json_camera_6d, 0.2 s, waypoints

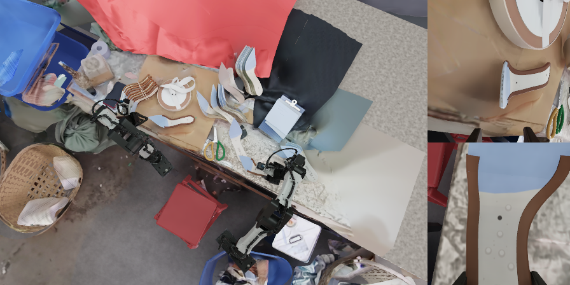R 264 155 1305, -49 4 87, 33 -91 23, 45. L -359 -116 1302, 63 -15 76, 72 -25 -65, 33. Camera 1344, 0 -23 -97
{"right": {"position": [0.264, 0.155, 1.305], "rotation": [-0.805, -0.405, -0.432, 0.334, -0.913, 0.234], "gripper": 0.045}, "left": {"position": [-0.359, -0.116, 1.302], "rotation": [-0.294, -0.955, 0.050, 0.718, -0.255, -0.647], "gripper": 0.033}}

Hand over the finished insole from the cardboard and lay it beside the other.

{"right": {"position": [0.264, 0.155, 1.305], "rotation": [-0.806, -0.405, -0.432, 0.334, -0.913, 0.233], "gripper": 0.000}, "left": {"position": [-0.348, -0.120, 1.319], "rotation": [-0.300, -0.953, 0.051, 0.717, -0.260, -0.646], "gripper": 0.034}}
